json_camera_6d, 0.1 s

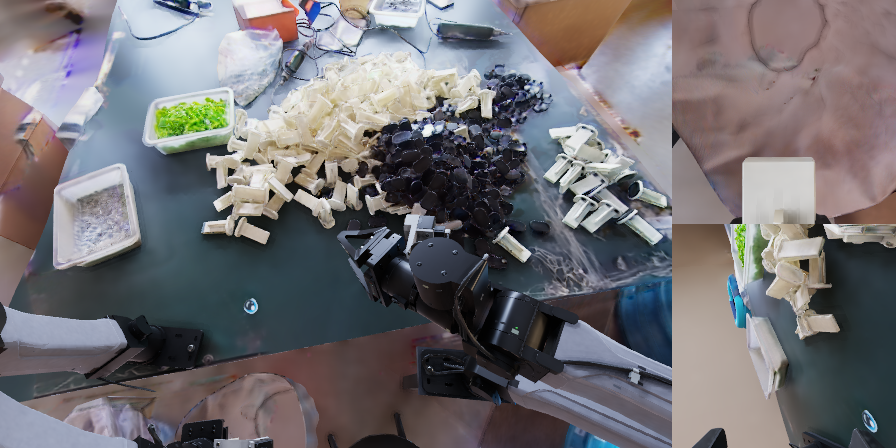R 25 41 485, -66 -34 67, 29 70 65, 59. L -212 412 542, 2 49 87, 11 86 -49, 29. Camera 622, -4 -48 -87
{"right": {"position": [0.025, 0.041, 0.485], "rotation": [0.692, -0.626, 0.361, 0.293, 0.700, 0.651], "gripper": 0.059}, "left": {"position": [-0.212, 0.412, 0.542], "rotation": [0.994, -0.104, 0.033, 0.107, 0.865, -0.491], "gripper": 0.029}}

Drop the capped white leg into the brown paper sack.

{"right": {"position": [0.025, 0.042, 0.485], "rotation": [0.692, -0.626, 0.361, 0.294, 0.700, 0.650], "gripper": 0.060}, "left": {"position": [-0.210, 0.413, 0.552], "rotation": [0.995, -0.101, 0.011, 0.094, 0.873, -0.478], "gripper": 0.000}}
